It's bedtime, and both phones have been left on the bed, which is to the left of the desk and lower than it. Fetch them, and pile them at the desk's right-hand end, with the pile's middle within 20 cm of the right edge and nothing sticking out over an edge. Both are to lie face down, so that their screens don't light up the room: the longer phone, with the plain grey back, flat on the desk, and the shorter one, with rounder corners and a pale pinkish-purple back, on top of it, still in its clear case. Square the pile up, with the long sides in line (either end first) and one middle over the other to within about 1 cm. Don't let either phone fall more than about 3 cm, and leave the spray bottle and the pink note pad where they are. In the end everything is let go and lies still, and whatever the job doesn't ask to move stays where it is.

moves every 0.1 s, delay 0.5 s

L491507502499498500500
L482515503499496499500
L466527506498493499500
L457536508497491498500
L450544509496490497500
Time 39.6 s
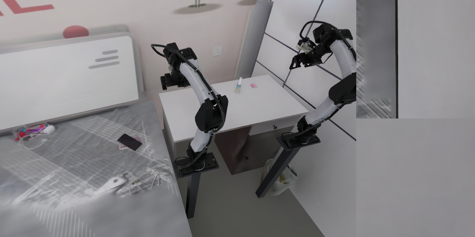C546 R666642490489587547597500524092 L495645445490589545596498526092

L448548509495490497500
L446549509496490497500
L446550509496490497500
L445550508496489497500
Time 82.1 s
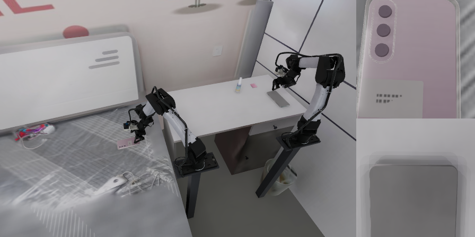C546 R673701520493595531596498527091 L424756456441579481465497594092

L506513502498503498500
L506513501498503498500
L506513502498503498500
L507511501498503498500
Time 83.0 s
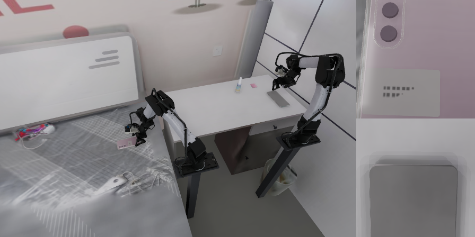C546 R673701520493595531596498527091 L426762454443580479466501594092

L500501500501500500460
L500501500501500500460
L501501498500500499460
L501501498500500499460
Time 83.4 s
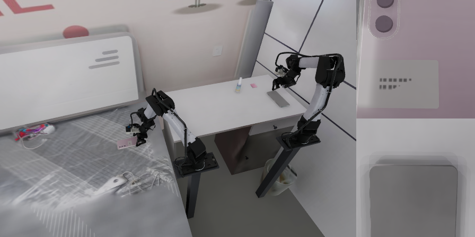C546 R673701520493595531596498527091 L427763455443580479468502595092

L501501498500500499460
R500495500 L501489498
R500489500 L501477498499500500490
R495479500501503503500 L503455499498508500490
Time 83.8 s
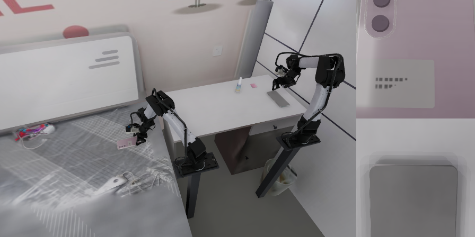C546 R673701520493595531596498527091 L426763455443580480468501595079

R490468505503505505500 L502434501497516500490
R482459508506507508500 L503412508497524502490
R474455509508508510500 L501397515498529506490
R465455506507509511500 L508395517498531507490
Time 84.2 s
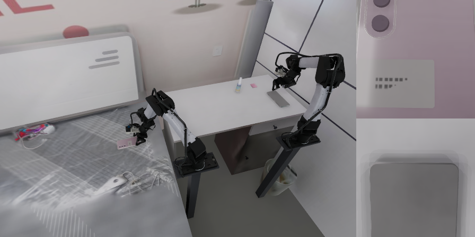C546 R673701519493595529596499527091 L427763455443580480468501595079

R461458505506509512500 L519401518496533507490
R460462504505510513500 L533412518494534506490
R460463503504510513500 L542420516493534506490
R459464501503510513500 L549427515494533507490
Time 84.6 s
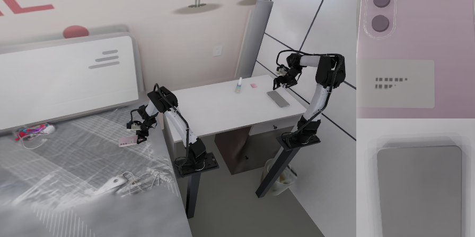C546 R671697517492596526598502521091 L432751453445582485484508598079

R458464501504510514500 L552431515495532507490
R458464500503510514500 L557437515496532508490
R458465499502510514500 L559441516497531508490
R457466499502510514500 L563448515497531508490
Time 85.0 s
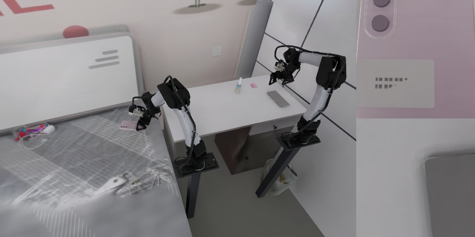C546 R661689517486595528599511513091 L440724457440580502517511598079

R458467497501510514500 L564452514497530508490
R458467496500510514500 L566457514498529509490
R457467496500510514500 L567460514499529509490
R456468496499510514500 L567463513499528510490
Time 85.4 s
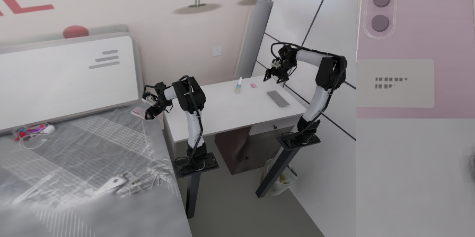C546 R650683516479593529598521504091 L459707462441579518550518585079

R457471495498509514500 L566465511499527511490
R457473495497509514500 L565467511500526511490
R457477494495509514500 L565467513502526511490
R456480494494509513500 L564465516504525511490
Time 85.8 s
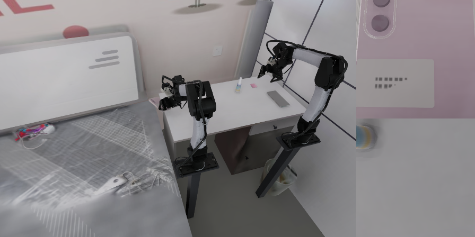C546 R638678514472592529595530495091 L482696468447578535576525560079

R455484494493509513500 L565461519506525511490
R455488493491508512500 L566460521507525511490
R455489493491508512500 L567464522507525511490
R455490493491508512500 L567472521505525511490
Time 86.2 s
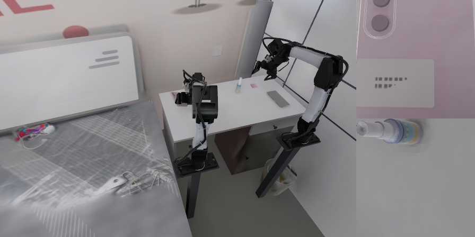C546 R625671512465589530590541486091 L508692472457577546590533528079

R455491491491508511500 L568475521505525511490
R457493492491507511500 L564474521507524510490
R460495492492507511500 L561472522508522509490
R467498493493506509500 L549472519508518508490
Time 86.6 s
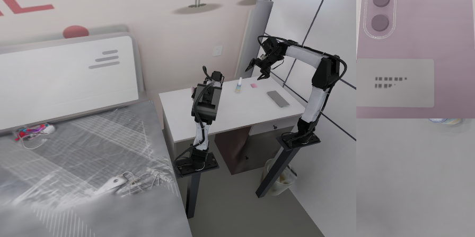C546 R613667510458586527584549476091 L533687476469574559591540498079

R472501493494504507500 L542473518508515506490
R478503494495503505500 L529474514508511504490
R483505495497501504500 L522475513507507502490
R488504497498500502500 L513476510507504501490
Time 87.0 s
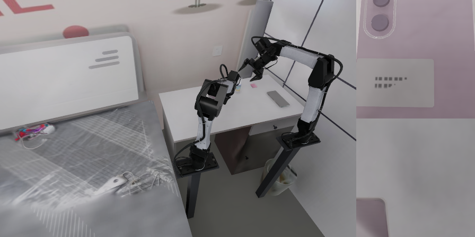C546 R601666506452585523577553466091 L556686481481572566582549470079

R492506496 L508477509507501499490
R493507496 L504477508507500498490
R493506497 L503477508506499498490
R494506497 L503478507506498498490
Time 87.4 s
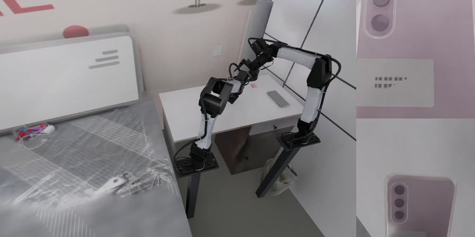C546 R594666505448582522572556460091 L569685484489570570571555457079

R494506497 L503478507506498497490
R495505497 L502481505505498498490
R496503498 L500487503504498499490
R498502499 L499490501503499499490
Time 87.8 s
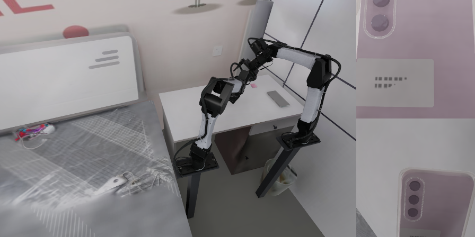C546 R593665504447582522571557459091 L571684485490570571569556454079

L499493500
L499494500
L500494500
L500494500
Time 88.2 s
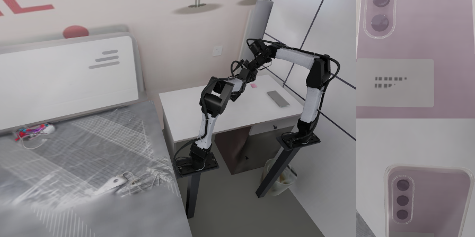C546 R592667504447582521572557459091 L572681486490568573570557456079

L500495500
L500495500
L500496500
hold
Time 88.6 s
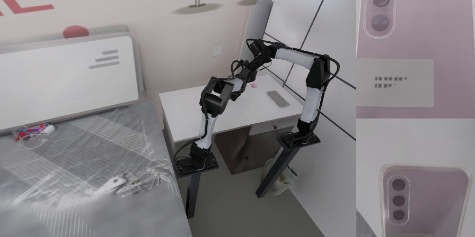C546 R592667504447582520572557459091 L572680486489567573569558457079

hold
hold
hold
R496506499
R492513498499501501500
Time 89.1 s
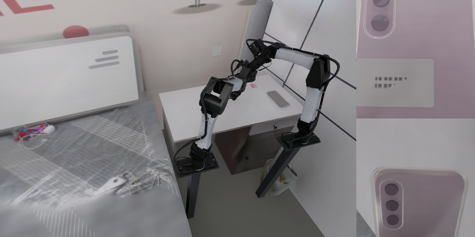C546 R592667504447582520572557459091 L572679487490566574570558458079

R488521498
R487525498498503500500
R489524501498503499500
R492521502498503499500
R494515506499503499500
R496512506
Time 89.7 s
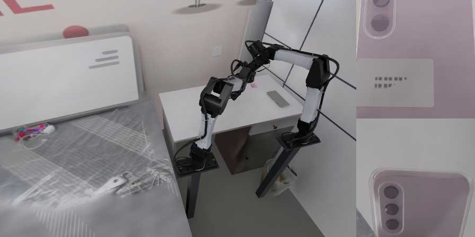C546 R590669503445581521571558460091 L572679487490566574570558458079

R497509506
R497507506
R498506505
R499504505
